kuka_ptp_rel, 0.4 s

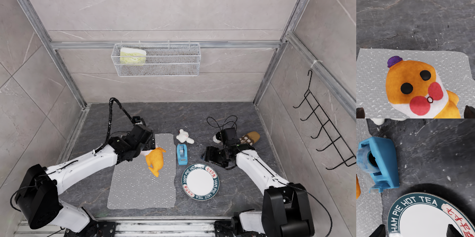R joints 10 76 46 -35 -22 23, 281 -196 104, 32 43 -84, -8 -87 -48, 58. L joints -40 87 62 -29 -29 -34, 349 118 168, 71 4 -70, 7 -100 1, 94. Camera -125 -56 881, 65 0 -76, 0 -100 0

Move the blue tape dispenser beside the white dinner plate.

R: PTP_REL {A1 -31.80, A2 13.05, A3 -0.98, A4 -26.21, A5 -15.53, A6 -41.31}
R: GRIP(33.1)
L: PTP_REL {A1 -9.64, A2 19.05, A3 21.69, A4 -12.25, A5 3.55, A6 -11.11}
L: GRIP(88.2)
